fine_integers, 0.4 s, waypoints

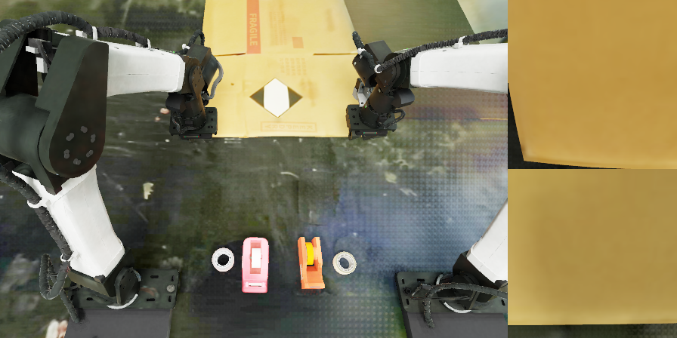R 358 -192 22, 9 -1 -100, 2 -100 1, 31. L 345 205 17, 11 1 -99, 5 -100 -1, 31. Camera -38 75 596, 46 -1 -89, 1 -100 2
35843,-19164,2212,31268,253,1484,3121,34548,20463,1704,-31265,-717,-1756,3073

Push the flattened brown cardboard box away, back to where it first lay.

37894,-18807,2894,31331,488,2155,3040,35650,20512,2159,-31258,-548,-1984,3004
